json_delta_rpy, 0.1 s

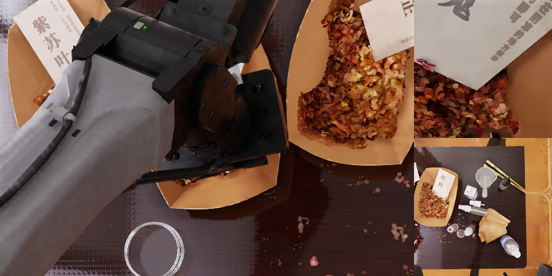R 273 -272 319, 47 1 -88, 1 -100 -1, 92. L 321 102 25, 2 0 -100, 21 -98 0, 13. Camera 173 -61 752, 20 25 -95, 5 -97 -25

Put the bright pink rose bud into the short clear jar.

{"left": {"rotation": {"roll": 0.1, "pitch": 0.1, "yaw": 0.0}}}
